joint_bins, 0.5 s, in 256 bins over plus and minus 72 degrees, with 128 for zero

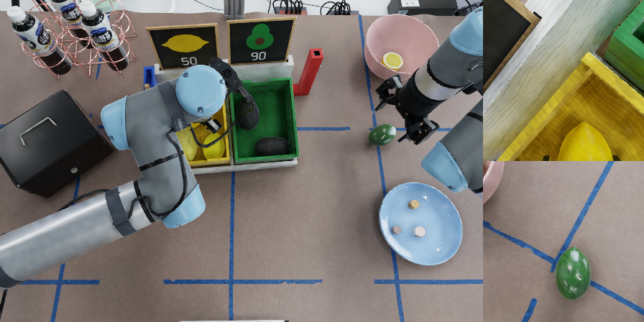R joints 54 -68 98 -90 123 108, 547 -374 129, 0 -1 -100, -89 -45 0, 87. L joints -34 -142 -77 -92 -89 -22, 600 91 89, 37 16 -92, -61 -70 -37, 59. Camera 229 -12 786, 33 -2 -95, -1 -100 2

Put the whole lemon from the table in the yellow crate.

128 127 120 137 128 128 229 128 128 120 136 128 128 171
